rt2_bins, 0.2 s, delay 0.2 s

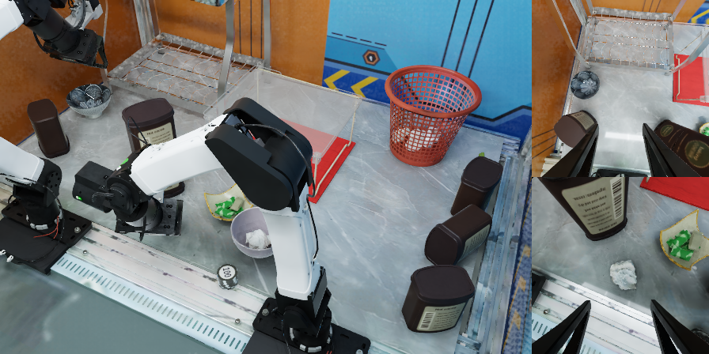R 57 47 70, 50 21 -84, 38 -92 0, 77. L 260 334 252, 58 5 -81, 9 -100 0, 57. Camera -437 -434 807, 66 32 -68, 44 -90 0

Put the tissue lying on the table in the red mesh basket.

0 136 131 115 129 128 128 45 128 128 128 128 128 128 101
